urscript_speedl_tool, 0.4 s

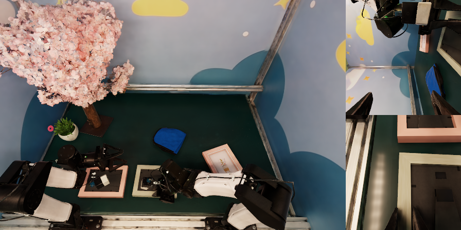R -71 829 254, -65 76 2, 3 0 100, 21. L -204 693 351, 99 0 11, 0 100 -2, 83. Camera 868, 0 77 64, 100 0 0

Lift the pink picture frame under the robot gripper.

speedl(in_tool([-0.002, 0.001, 0.003, 0.01, 0.00, -0.01]), a=5) # right
rq_move(149) # right
speedl(in_tool([0.000, 0.000, 0.000, 0.00, 0.00, 0.00]), a=5) # left
rq_move(27) # left
